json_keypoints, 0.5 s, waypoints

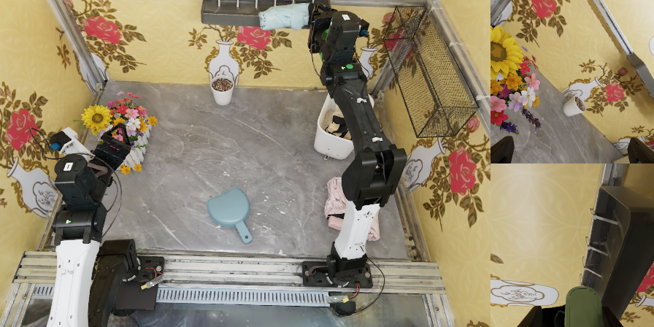R 583 -205 440, 99 14 -2, -1 -8 -100, 46. L 252 312 303, 99 0 -14, 11 -64 76, 91. Camera -191 -14 927, 52 -1 -85, 2 -100 3
{"right": {"points": [464.3, -221.7, 442.4, 583.6, -203.0, 472.6, 582.7, -208.0, 406.8]}, "left": {"points": [133.7, 312.5, 320.4, 258.4, 276.8, 345.6, 246.5, 348.1, 261.4]}}

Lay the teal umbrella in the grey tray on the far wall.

{"right": {"points": [457.1, -226.9, 464.9, 574.5, -210.8, 486.4, 576.6, -211.9, 465.4]}, "left": {"points": [133.6, 312.5, 320.2, 258.4, 276.8, 345.3, 246.4, 348.0, 261.2]}}
